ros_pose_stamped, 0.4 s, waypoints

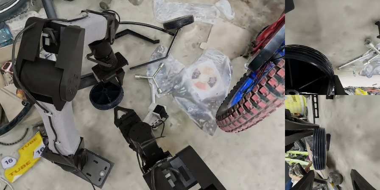R 179 134 96, 39 75 -53, -26 -46 -85, 63. L 273 197 86, -23 -39 -89, 88 -48 -2, 8. Camera 90 17 851, 23 11 -97, 45 -89 0
right_pose: {position: {x: 0.1792, y: 0.1337, z: 0.0958}, orientation: {x: -0.849, y: 0.214, z: -0.108, w: 0.472}}
right_gripper: {position: 0.0632}
left_pose: {position: {x: 0.2729, y: 0.1973, z: 0.0859}, orientation: {x: 0.836, y: 0.496, z: -0.204, w: 0.111}}
left_gripper: {position: 0.0084}

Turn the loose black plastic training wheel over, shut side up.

right_pose: {position: {x: 0.1856, y: 0.1422, z: 0.1167}, orientation: {x: -0.824, y: 0.217, z: -0.126, w: 0.507}}
right_gripper: {position: 0.0640}
left_pose: {position: {x: 0.2733, y: 0.1976, z: 0.0856}, orientation: {x: 0.838, y: 0.495, z: -0.200, w: 0.113}}
left_gripper: {position: 0.0000}
